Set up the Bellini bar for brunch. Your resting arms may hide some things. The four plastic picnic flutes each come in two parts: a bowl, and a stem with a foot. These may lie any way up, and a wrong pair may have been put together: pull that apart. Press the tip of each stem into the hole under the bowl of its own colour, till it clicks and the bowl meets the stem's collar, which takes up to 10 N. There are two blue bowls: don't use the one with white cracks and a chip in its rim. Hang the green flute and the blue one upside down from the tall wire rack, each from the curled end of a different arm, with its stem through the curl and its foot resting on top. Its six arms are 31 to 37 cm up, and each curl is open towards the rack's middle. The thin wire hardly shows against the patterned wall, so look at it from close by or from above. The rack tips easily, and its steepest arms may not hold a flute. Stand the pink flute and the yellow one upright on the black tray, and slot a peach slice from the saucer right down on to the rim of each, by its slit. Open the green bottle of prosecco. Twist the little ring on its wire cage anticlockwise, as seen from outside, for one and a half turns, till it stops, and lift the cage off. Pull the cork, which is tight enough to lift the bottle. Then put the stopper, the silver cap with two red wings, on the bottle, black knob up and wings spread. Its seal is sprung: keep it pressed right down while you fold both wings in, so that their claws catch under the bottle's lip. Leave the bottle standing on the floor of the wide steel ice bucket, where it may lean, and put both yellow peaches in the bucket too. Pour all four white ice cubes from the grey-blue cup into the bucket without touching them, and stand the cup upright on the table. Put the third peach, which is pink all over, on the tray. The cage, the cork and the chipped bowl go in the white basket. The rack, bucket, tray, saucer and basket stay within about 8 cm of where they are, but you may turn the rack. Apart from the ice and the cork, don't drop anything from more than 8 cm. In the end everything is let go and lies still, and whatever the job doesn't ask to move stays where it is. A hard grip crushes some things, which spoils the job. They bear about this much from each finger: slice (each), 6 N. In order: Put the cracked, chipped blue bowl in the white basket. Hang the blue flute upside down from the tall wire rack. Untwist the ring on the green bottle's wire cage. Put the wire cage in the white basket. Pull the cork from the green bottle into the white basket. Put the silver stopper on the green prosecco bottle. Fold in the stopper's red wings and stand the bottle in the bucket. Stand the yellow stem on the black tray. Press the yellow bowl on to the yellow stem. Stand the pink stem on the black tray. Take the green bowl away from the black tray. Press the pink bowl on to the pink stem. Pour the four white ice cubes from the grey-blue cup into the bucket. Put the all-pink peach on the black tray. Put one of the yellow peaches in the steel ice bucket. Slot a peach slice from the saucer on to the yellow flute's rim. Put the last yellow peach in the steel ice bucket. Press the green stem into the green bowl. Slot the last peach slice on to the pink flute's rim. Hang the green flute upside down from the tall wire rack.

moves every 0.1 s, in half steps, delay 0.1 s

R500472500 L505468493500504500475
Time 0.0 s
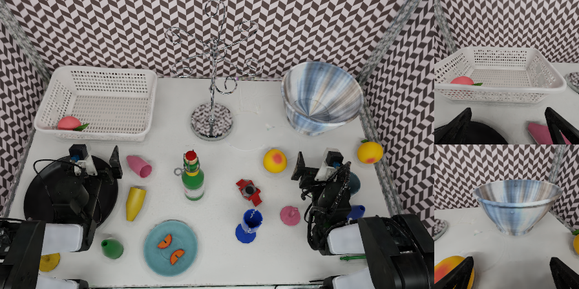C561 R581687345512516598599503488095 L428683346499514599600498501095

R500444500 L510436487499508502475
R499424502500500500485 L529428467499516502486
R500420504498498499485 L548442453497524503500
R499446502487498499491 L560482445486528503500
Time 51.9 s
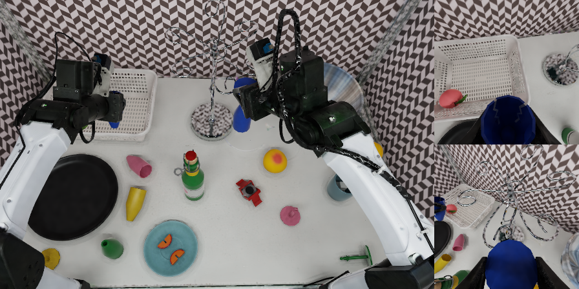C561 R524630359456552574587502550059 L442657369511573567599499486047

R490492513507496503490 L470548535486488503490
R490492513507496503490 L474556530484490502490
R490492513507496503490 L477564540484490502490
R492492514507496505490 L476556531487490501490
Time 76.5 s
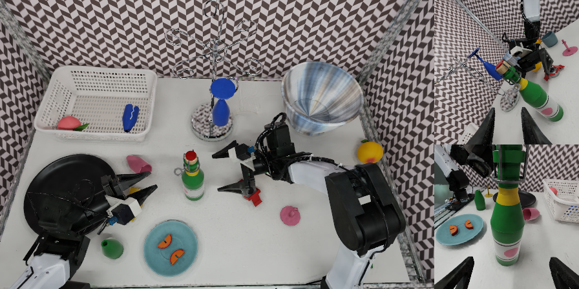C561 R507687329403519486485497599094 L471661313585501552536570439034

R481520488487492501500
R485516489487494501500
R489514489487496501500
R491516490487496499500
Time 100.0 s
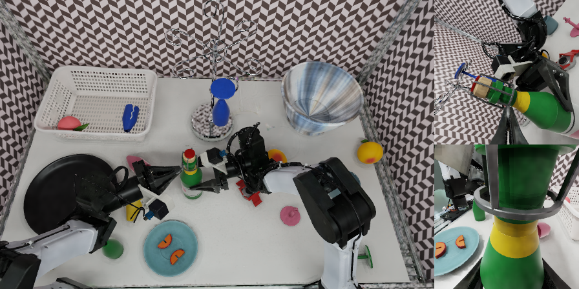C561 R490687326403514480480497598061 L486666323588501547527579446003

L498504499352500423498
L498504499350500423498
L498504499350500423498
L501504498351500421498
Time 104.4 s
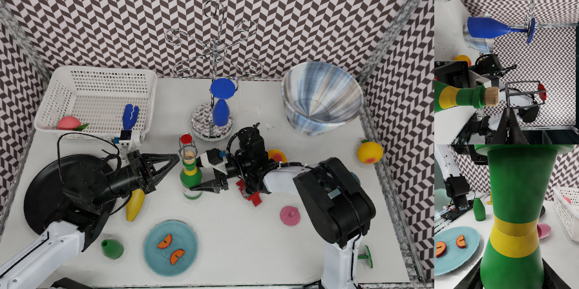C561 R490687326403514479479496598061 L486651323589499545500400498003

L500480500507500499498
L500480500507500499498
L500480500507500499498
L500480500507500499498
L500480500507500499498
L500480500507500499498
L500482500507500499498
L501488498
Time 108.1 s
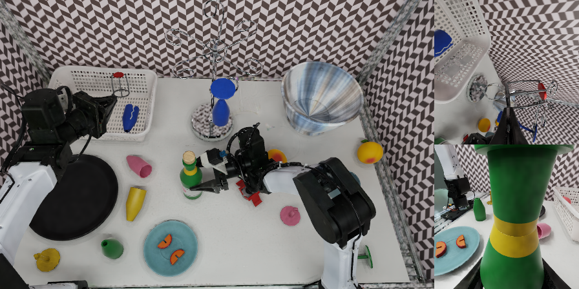C561 R490687326403514479479496598061 L441652366541535584517406531003

L447566543481478514498
L447568545481478514498
L439570557479476515498
L448566541481480514498
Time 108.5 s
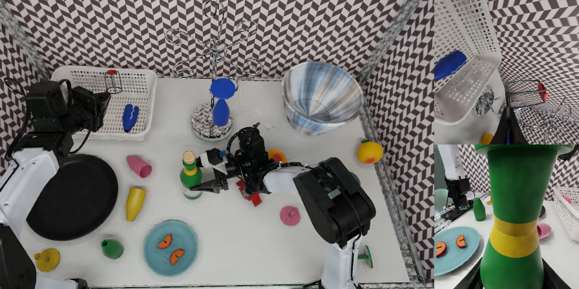C561 R490687326403514479479496598061 L435659374530542585519410538003

L449570539479478515498
L448574541479478515498
L443580554476476516498
L452574538479480513498
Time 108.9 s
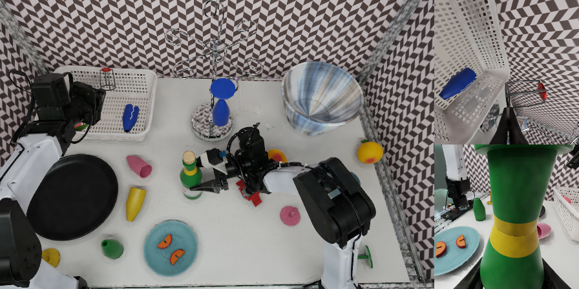C561 R490687326403514479479496598061 L428665382520549585521413545003

L453582535477478514498
L452584537474478515498
L450590548473476517498
L460582533477480514498
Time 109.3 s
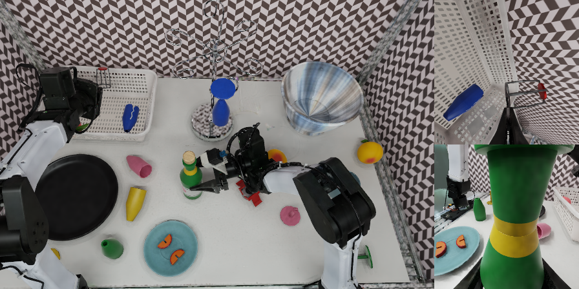C561 R490687326403514479479496598061 L422672390508556583521418553003

L469598517475482513498
L475608509475482513498
L480590507480486511498
L487590501484490506498
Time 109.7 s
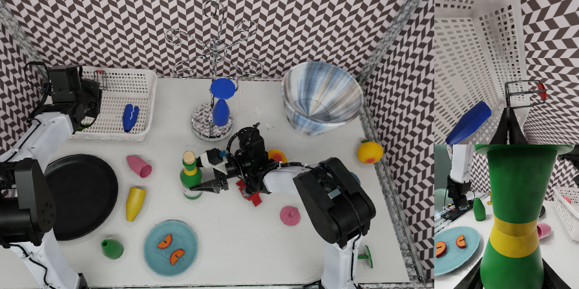C561 R490687326403514479479496598061 L418683393499563578521424561003

L495582496490494504498
L497566497492496503498
L499564493490496502498
L499560491490498502498
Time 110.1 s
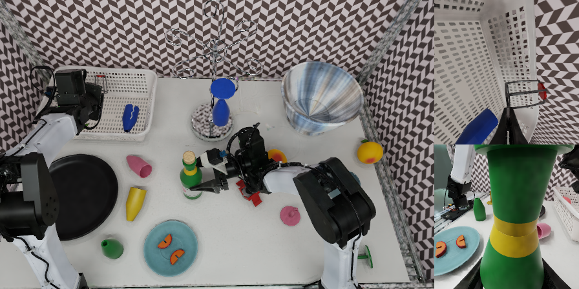C561 R490687326403514479479496598061 L417686394497562578521424562003

L500554489490498502498
L501554487488498502525
L501556487488498502525
L501556487488498502518
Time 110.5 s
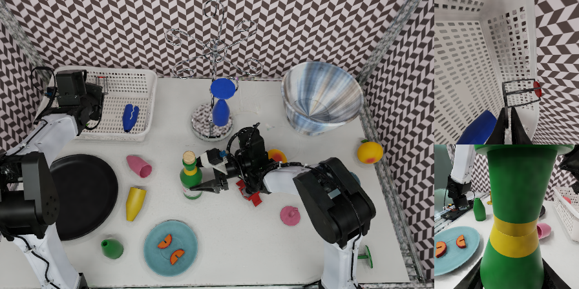C561 R490687326403514479479496598061 L417686394497562579521423561026

L501556487488498502500
L500558485487498501500
L501558483487498501500
L501534483487498501500
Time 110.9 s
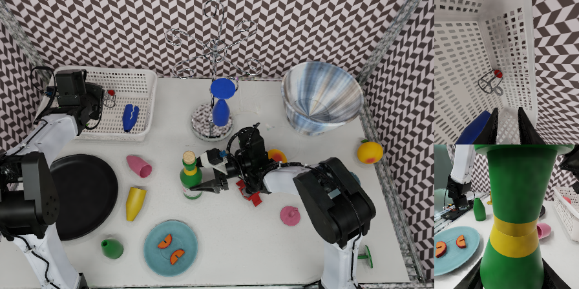C561 R490687326403514479479496598061 L417685395497561579521423560026

L501510483487498501500
L501484483487498501500
L501456487488498502500
L515454474501510507529
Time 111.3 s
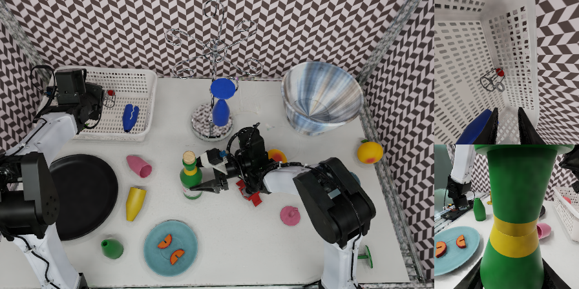C561 R490687326403514479479496598061 L417683395497563577521425562026

L530466454512522512529
L543484438520532515516
L552490442526538515500
L554486453532542516500
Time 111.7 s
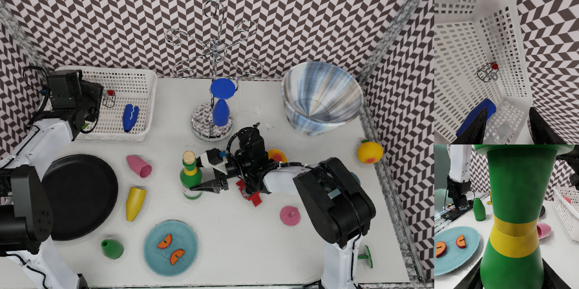C561 R490687326403514479479496598061 L421679386502557582531422554055

L556476458539544516500
L556468458542546518500
L557462457544546518500
L558462455544546518500
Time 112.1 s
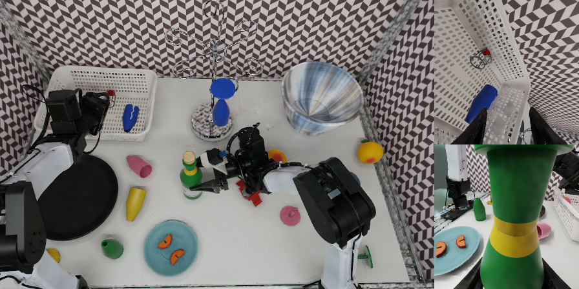C561 R490687326403514479479496598061 L428677379516544588545417533055

L556462454542546518500
L556466449543546516500
L555468447542548518500
L556470443542548518500
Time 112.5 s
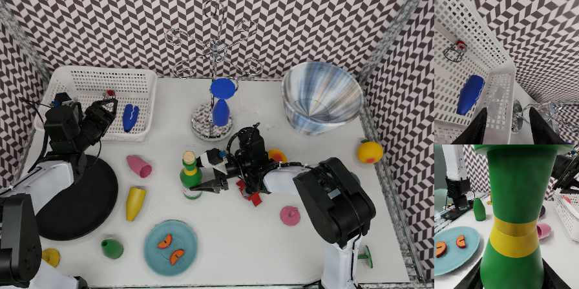C561 R490687326403514479479496598061 L436673372534529590555417506055

L552468442542546518500
L551468439542546518500
L552470437542546518500
L551472435542546518500
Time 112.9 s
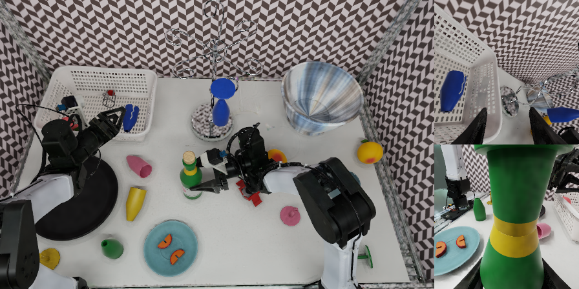C561 R490687326403514479479496598061 L443669365551515585559423478055

L552474433542546518500
L551476430542546518500
L551474428542546518500
L550478427541546517500
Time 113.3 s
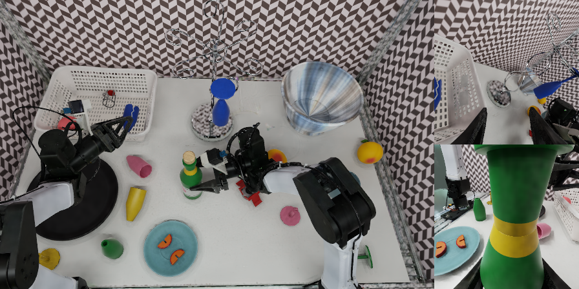C561 R490687326403514479479496598061 L450665357567504574557434451055

L550480426539546516500
L549484425539544516500
L549488425539544516500
L549492425536544517500
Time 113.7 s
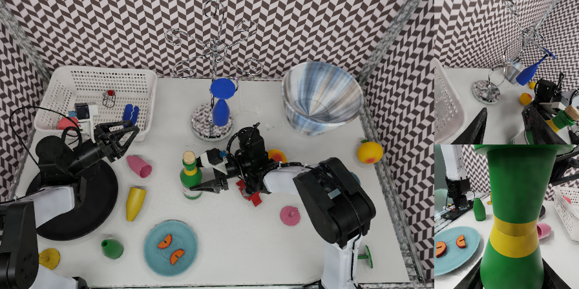C561 R490687326403514479479496598061 L457660348581495558548450428055

L549494425536546517500
L549498425534546516500
L553500425532546516500
L551502428532546518500
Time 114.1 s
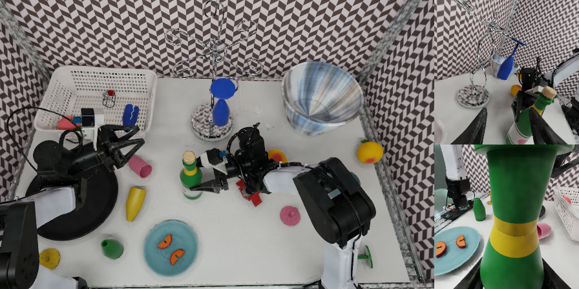C561 R490687326403514479479496598061 L463656339592492538534470411055

L552502433532544518500
L551502441530542517500
L547498450529538514500
L537500459523532512500
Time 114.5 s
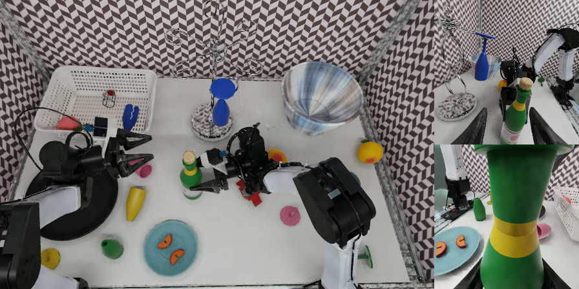C561 R490687326403514479479496598061 L471654330599495516516489402055

L531504472514522508500
L529510482506514507500
L529512488500510504500
L525512493497508503500
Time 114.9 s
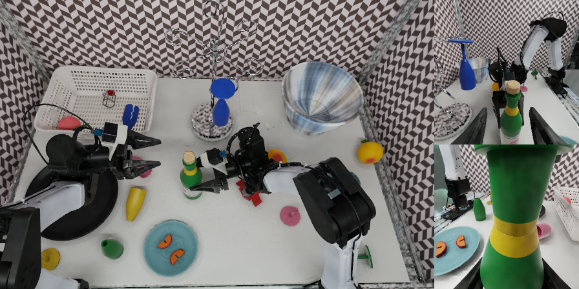C561 R490687326403514479479496598061 L476653327600498506506500400055

L521514496495506502500
L520514498494506504500
L520514498494504504500
L516514498494504504500
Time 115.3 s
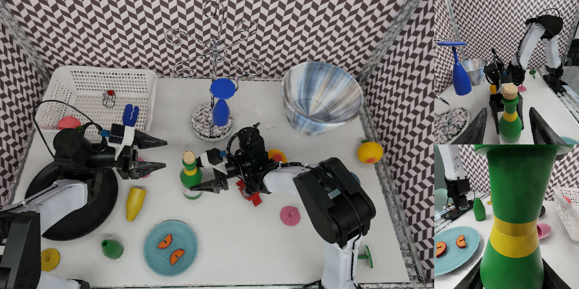C561 R490687326403514479479496598061 L479653327600499502502503400055

L510514498493502501500
L506514500491500501500
L504512500491500501500
L504514502491500501500
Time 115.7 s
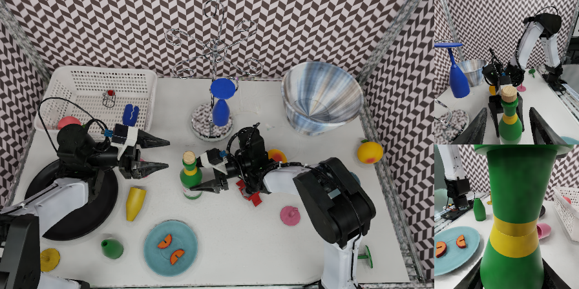C561 R490687326403514479479496598061 L480653326600499501501504400055

L504514502489500500500
L504514502489500500500
L504514502489500500500
L504516502488500502500
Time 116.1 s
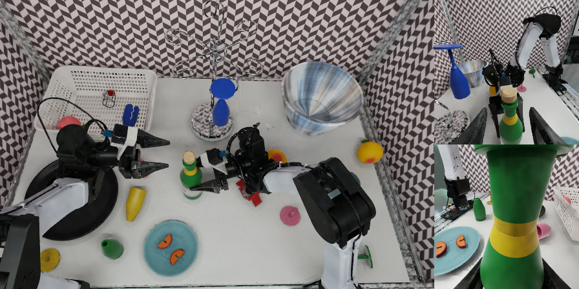C561 R490687326403514479479496598061 L480652326600499501501505400055

L504518502487500501500
L504520502487500501500
L504516502488500502500
L504516502488500502500
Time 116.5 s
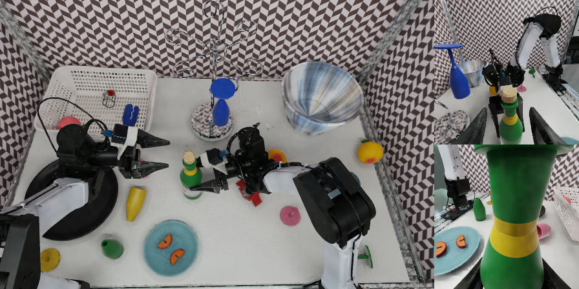C561 R490687326403514479479496598061 L480652326600499501501505400055

L504516502488500502500
L504514500488500502500
L504514500489500500500
L503512499489500500500
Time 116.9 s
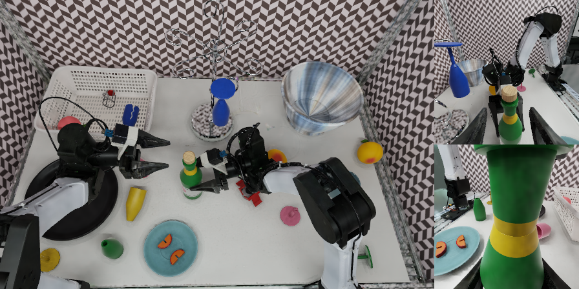C561 R490687326403514479479496598061 L480653326600499501501504400055

L503512499491500501500
L503516499488500502500
L503518499488500502500
L503516499488500502500
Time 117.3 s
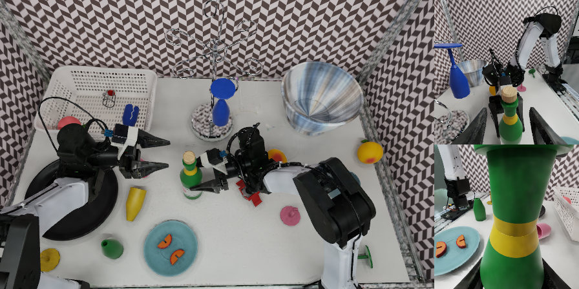C561 R490687326403514479479496598061 L480653326600499501501504400055

L503514499489500500500
L503512499489500500500
L503512499491500501500
L503516499488500502500
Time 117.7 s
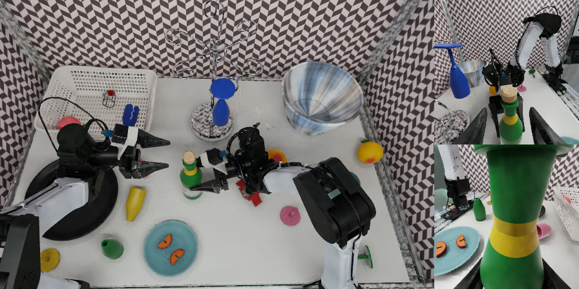C561 R490687326403514479479496598060 L480652326600499501501505400055

L503516499488500502500
L503516499488500502500
L503514499489500500500
L503512499489500500500
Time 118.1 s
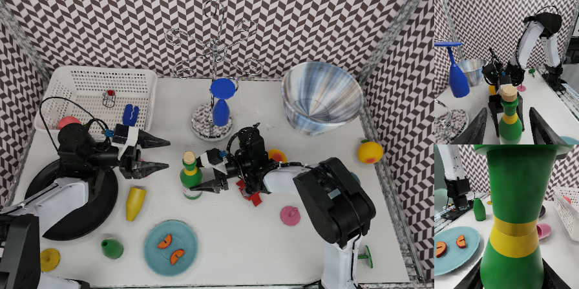C561 R490687326403514479479496598060 L480653326600499501501504400055

L503512499491500501500
L503516499488500502500
L503516499487500501500
L503516499488500502500
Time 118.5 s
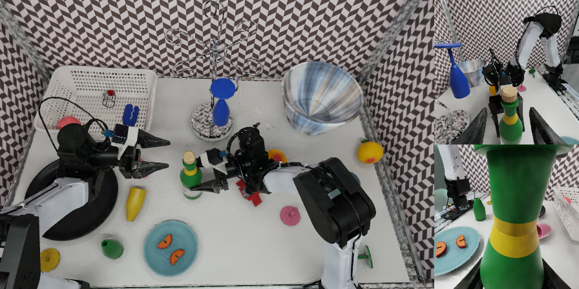C561 R490687326403514479479496598060 L480653326600499501501504400055

L503514499489500500500
L503514499489500500500
L503512499489500500500
L503516499488500502500
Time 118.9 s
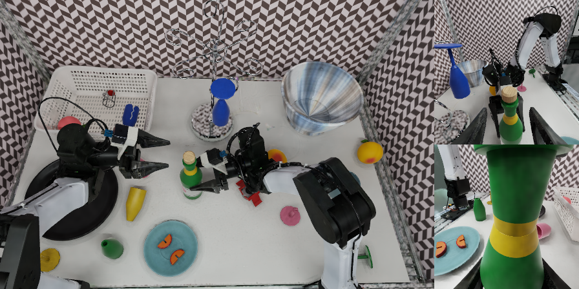C561 R490687326403514479479496598060 L480652326600499501501505400055

L503518499487500501500
L503518499487500501500
L503516499488500502500
L503516499488500502500
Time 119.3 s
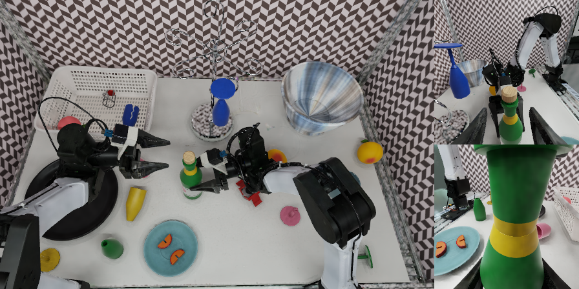C561 R490687326403514479479496598060 L480653326600499501501504400055

L524516499489500500500
L540514497494500500500
L542514498
L539516505494496500500
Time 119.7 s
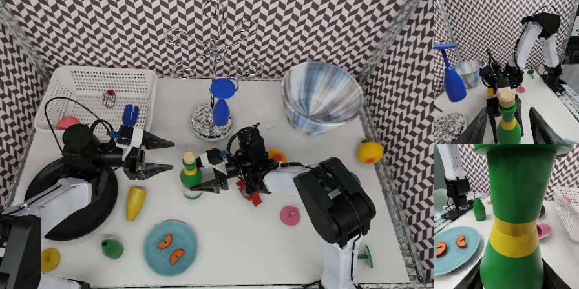C561 R490687326403514479479496598060 L485653324600499499499505400055

L532518511492494499500
L531518513492494499500
L525520513491494501500
L521520513491494501500
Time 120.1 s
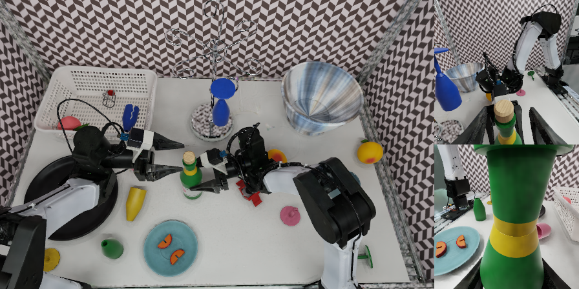C561 R490687326403514479479496598060 L489652324600498499499506400055

L521518513490494502500
L521520511488496502500
L523522512488496502500
L520524510488496502500
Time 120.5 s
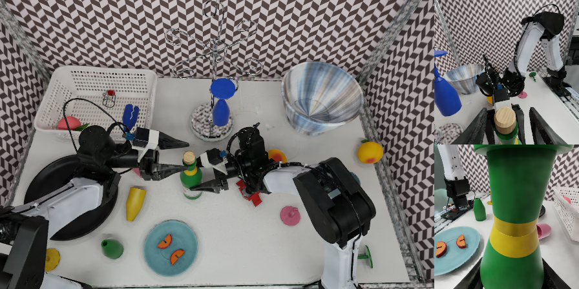C561 R490687326403514479479496598060 L492651324600497500500507400055

L514526512488496504500
L508524512488496504500
L506524511488496504500
L505526509488498504500
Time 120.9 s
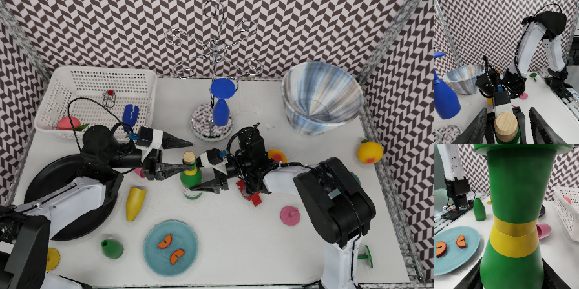C561 R490687326403514479479496598060 L493651325600497500501507400055

L505526509488498504500
L504526506488498504500
L504526506486498503500
L504526506486498503500
L504526506486498503500
L504526506488498504500
L504526506488498504500
L504526506486498503500
L504526506486498503500
L504526506488498504500
L504526506488498502500
L504526506488498504500
L504526506486498503500
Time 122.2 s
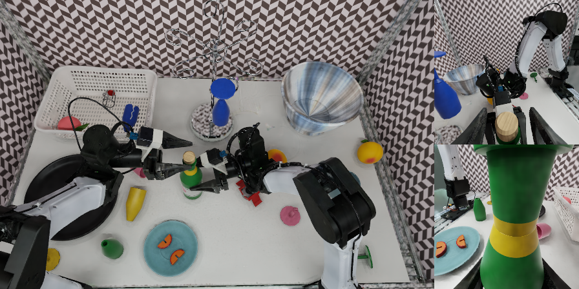C561 R490687326403514479479496598060 L493651325600497501501508400055

L504526506486498503500
L504526506486498503500
L504526506488498504500
L504526506488498504500
L504526506486498503500
L504526506486498503500
L504526506486498503500
L504526506488498502500
L504526506488498502500
L504526506486498503500
L504526506486498503500
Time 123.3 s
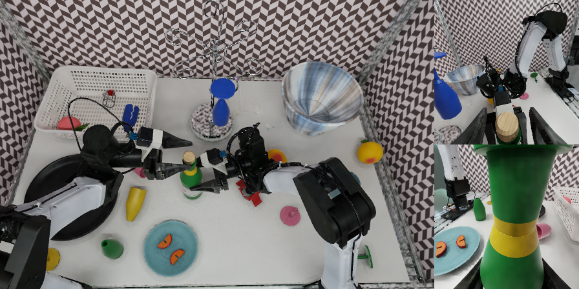C561 R490687326403514479479496598060 L493651325600497501501508400055

L504526506486498503500
L504526506486498503500
L503514503486498503500
L500500500486498503500
L500500500486498503500
L500500500488498504500
L500504500488498502500
